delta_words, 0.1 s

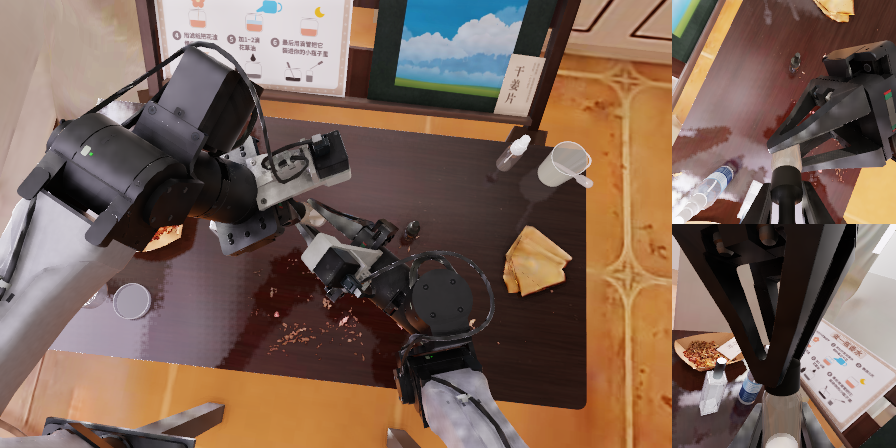R -30 582 157, -76 2 65, 59 -40 70, 25. L -54 543 155, 45 89 10, 30 -5 -95, 22. Camera 760, 0 97 25, 100 0 0

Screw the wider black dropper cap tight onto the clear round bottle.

R left 1 down 2 near 2 tipnear 1 open 29 L right 1 up 1 tipaway 2 cw 4 close 6
